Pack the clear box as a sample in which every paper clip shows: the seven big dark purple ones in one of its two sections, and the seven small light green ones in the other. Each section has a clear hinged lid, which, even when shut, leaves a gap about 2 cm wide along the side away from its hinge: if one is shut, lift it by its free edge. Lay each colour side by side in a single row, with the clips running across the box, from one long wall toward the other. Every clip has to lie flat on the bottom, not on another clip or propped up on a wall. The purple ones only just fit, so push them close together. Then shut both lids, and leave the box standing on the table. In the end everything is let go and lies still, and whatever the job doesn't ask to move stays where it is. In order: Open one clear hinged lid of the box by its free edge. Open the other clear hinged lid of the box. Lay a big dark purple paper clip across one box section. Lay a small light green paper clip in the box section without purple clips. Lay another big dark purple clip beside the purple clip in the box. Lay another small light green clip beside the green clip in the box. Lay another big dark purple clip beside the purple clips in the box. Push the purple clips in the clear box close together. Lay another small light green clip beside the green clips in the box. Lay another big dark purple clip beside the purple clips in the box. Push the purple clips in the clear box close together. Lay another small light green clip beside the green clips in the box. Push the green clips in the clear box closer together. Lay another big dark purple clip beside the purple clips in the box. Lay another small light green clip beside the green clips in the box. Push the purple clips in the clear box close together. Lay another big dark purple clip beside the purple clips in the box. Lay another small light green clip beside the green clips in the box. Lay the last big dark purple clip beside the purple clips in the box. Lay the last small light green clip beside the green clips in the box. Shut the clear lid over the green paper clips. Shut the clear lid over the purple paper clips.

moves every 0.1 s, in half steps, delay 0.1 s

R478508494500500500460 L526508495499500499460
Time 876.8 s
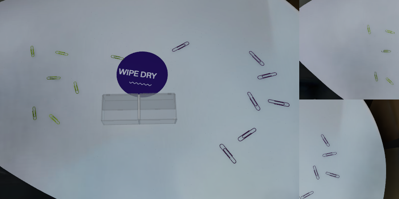C569 R589569311498587549600499507092 L414570302496588547600502505092

R455514488497500500460 L550516488497500500460
R437520480497502500460 L573524483497500500460
R431514477501506499473 L580520479501496499473
R436512476506510497483 L574514479506490500483
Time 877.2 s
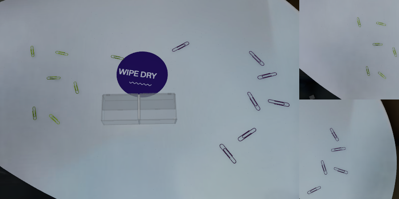C569 R581573309495589544599500511037 L423574301498590543600502500037

R458504485507514499500 L551508487507488499500
R461506488507516499500 L550510488506486500500
R456508489507516499500 L554512490506486500500
R441514484507512499500 L570518486506488500500
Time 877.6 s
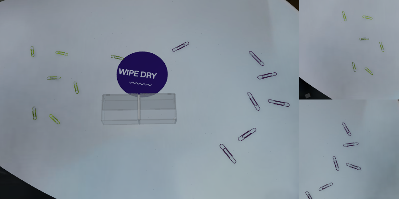C569 R571576305496590544599499511027 L435578298498591542600502499027

R456508489507514499500 L553510489507488499500
R461506491508516500500 L548510490507484499500
R456508492508516500500 L554510490507484499500
R442514486506514500500 L567518486506488497500
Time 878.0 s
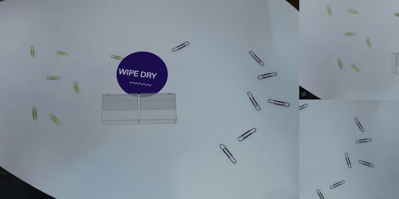C569 R561579302497590543599498511027 L446581295498591542600503499027

R456510492506514500500 L553516491504488499500
R456514495504516499500 L551522496503486500500
R452520496503516497500 L557524496503486500500
R438526490503512497500 L571530490500488500500
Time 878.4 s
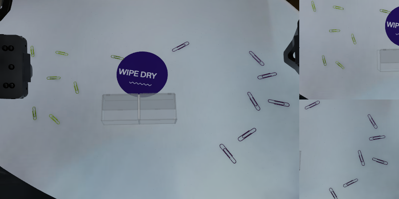C569 R551581298497590543600499510027 L457584292498591542600502499027

R453522495503512497500 L555524494503488500500
R456520495504514499500 L540518498503486500500
R458516496506514497500 L528512501503488500500
R453518495506512497500 L524510499503490500500
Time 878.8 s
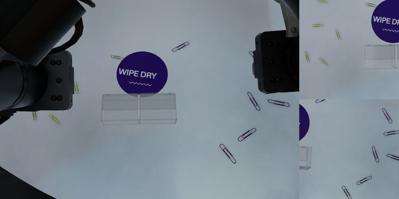C569 R541584296498591542600498509027 L467588290498591541600502501027

R459514498506512497500 L523508501501492501500
R469508502507512499500 L518504502503494500500
R474502502506510500500 L510500504504494502500
R479498504506508500500 L504496504506496500500
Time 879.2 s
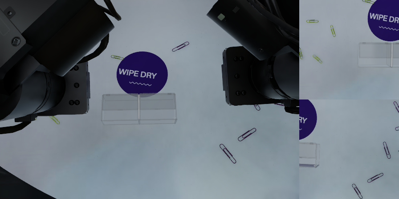C569 R534588293500591541600497507027 L471590289497592540600502503027

R480494505507508502500 L501494504504496502500
R481492507508506500500 L500494506
R481488507508506500500 L500494506
R480488508508506500500 L501494504
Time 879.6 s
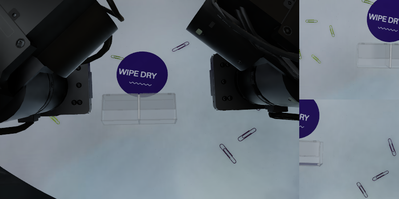C569 R531590292501592540600496506027 L471590289497592540600502504027

R483488508508506500500 L500494503
R490488510508504500500 L500492503
R496486510508504500500 L500494503
R497486511508504500500 L499496501
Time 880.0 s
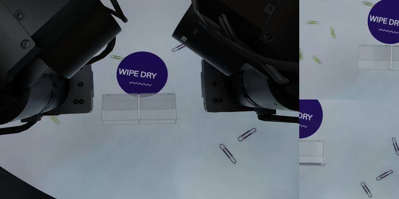C569 R529591292501592540600496505027 L471590290496591541600503504027

R498486510508504500500
R498486510508504500500
R497488508506502500500
R500492506
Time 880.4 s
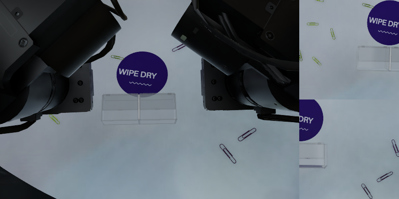C569 R529589292501591542600497504027 L472589290496591542600502505027

R500498503
hold
hold
hold
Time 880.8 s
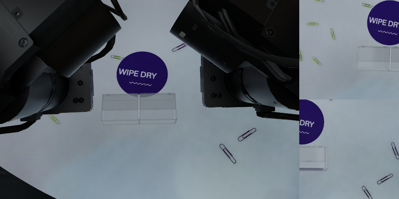C569 R529589293502590543600497503027 L472589290496591542600502505027

R494512500487494507473 L501506499500516500500
R486522502474488514473 L506514500501530499500
R470540504463482522491 L511524503504544499500
R457556507455476529500 L517534503504552496500
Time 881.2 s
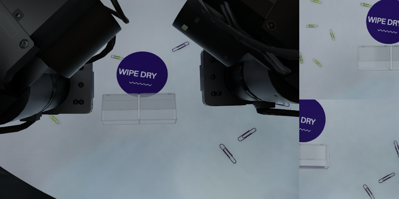C569 R528590294499592539600499504000 L472590290497591542600505498027

R446564504454472533500 L522534506509554492500
R442568500451468536500 L530532508510558490500
R441572496452468537500 L534530509512558489500
R439572494452466540500 L536528512513560488500
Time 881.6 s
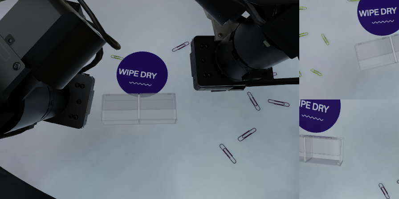C569 R523598298486597519599513510000 L472597290505590543597507475027

R441568493454468541500 L536528512516560488500
R439564494454468544500 L538528511519560488500
R441554493454470547500 L541524511522560488500
R442544492455470548500 L542522512523560486500
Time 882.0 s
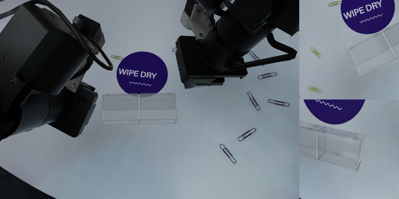C569 R517609300471596497594529516000 L473603291515589544588509452027

R444530493458472551500 L541520514524558485500
R441516496459474556500 L541520514527558485500
R445522500479468550500 L542518512530558485500
R452534502496462545500 L544516514532558484500
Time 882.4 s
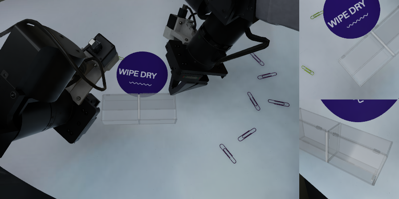C569 R511618301458587475587547517000 L475610292526585545574512433027

R466538496510456540500 L544512514534558484500
R478542491516454537500 L545510515536558485500
R488530484509466530500 L545498512537558492500
R492518483502478523500 L544488514537556498500
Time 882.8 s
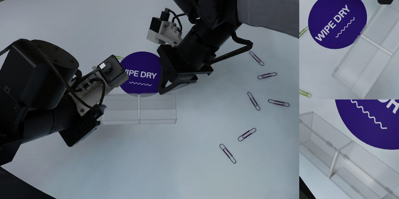C569 R507624303452583472575555535000 L478616294537581546556520420027

R492506483495486518500 L541492514537556504500
R492502483493492515500 L538510511535554511500
R495502480490494512500 L531530504529552513500
R496502479490494512500 L527536499527548513500
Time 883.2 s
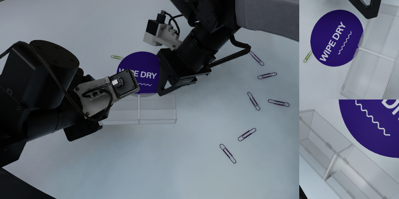C569 R506626303451583473571556542000 L481617296542577548535535413027

R498502480488496511500 L524528499525542509500
R498500486491498508500 L525514501520532503500
R497498494494500506500 L524510499517528500500
L523512498516526499500
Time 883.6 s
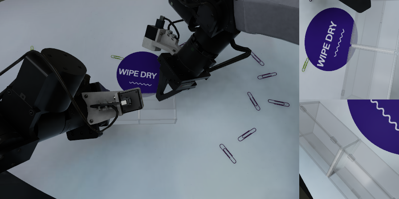C569 R506626300448579468568561542000 L481621297542577548518545412027

L518518496514526500500
L517520495514526503500
L517520495514528503500
L517514495513524499500
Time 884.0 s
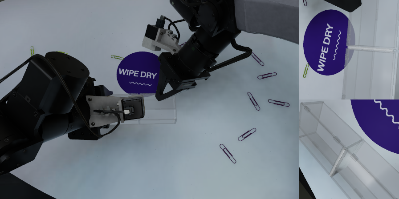C569 R505626300447578468567562541000 L482624298543577548509549414027

L517508492510518496500
L517504492506514494500
L516500493504512493500
L516502493504510493500
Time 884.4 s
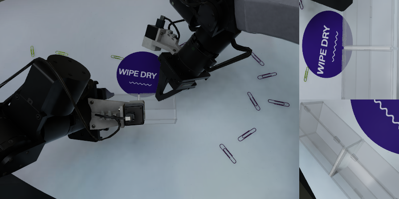C569 R505626300447578468567562541000 L482625298543576548504552415027

L516502493503510492500
L514500492502510493500
L513498493502508493500
L510496496500504494500
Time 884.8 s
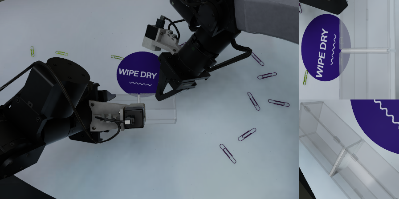C569 R505626300447578468567562541000 L483626297546575548502553415027

L506498497
hold
hold
hold
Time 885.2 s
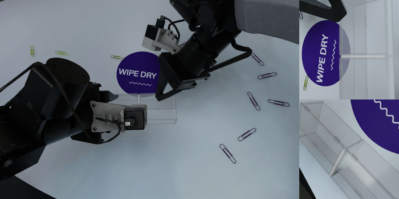C569 R505626300447578468567562541000 L484625297548574547501553415027

hold
R506510500 L503502500
R508518500500504500500 L507506499500502500500
R508516500 L507506499
R504514504 L504514502
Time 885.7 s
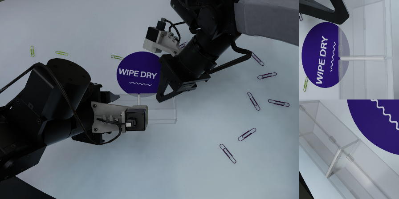C569 R506628300447578467567562540000 L485625297549574547501554416027

R498508507 L501520501
R498508507 L500522500
R498512504 L500520500
R498512504 L501516501
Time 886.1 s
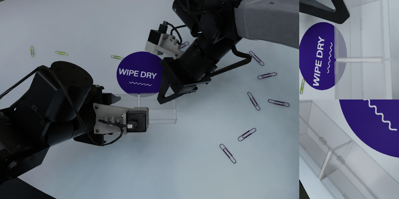C569 R507630300447578468567562540000 L485627297549574547500553415027

R498514504 L500512503
R498512504 L500508503
R500508503 L500506503
R500504503 L499506501
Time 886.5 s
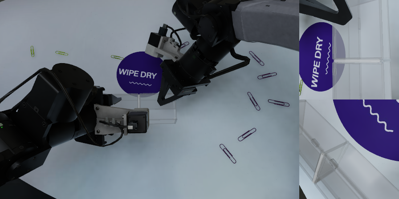C569 R507631300447578468568562540000 L485628297549573547501554416027

R500504503 L497508500
R500504503 L497506500
R500504503 L497504500
R500504503
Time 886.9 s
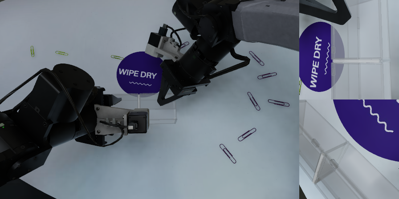C569 R507631300446578468567562540000 L485629297549574547500553416027

R500504503
R501504501
R501504501
R501504501
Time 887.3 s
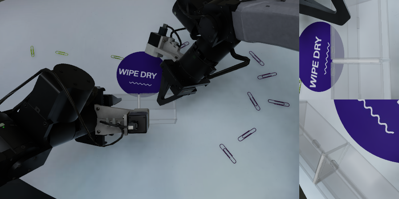C569 R506631300446578468567563539000 L485629297549574547500553415027

R501504501
R501504501
R501504501
R501510501 L500508500
R500518500 L500516500
R500518500 L501522501
R501516499 L501520504
R504516499 L503512511
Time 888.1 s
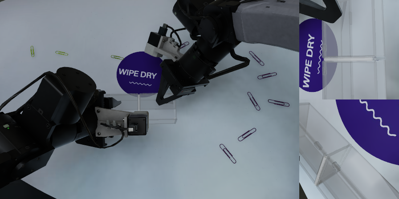C569 R506632300444577468566564539000 L485632296548575546500552415027

R504516499 L504508516
R504516499 L504506518
R504516499500500494500 L499506523
R504516499500500494500 L498502521
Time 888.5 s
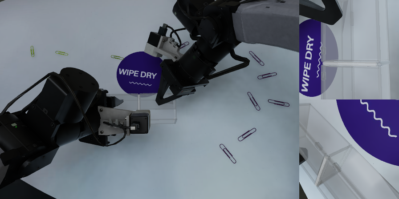C569 R506632300444577468566564539000 L485634298549574547500553415027

R504516499500500494500 L501496518
R506516497500498494500 L502486514
R506516497500498494500 L501478516
R506516497500498494500 L501468518
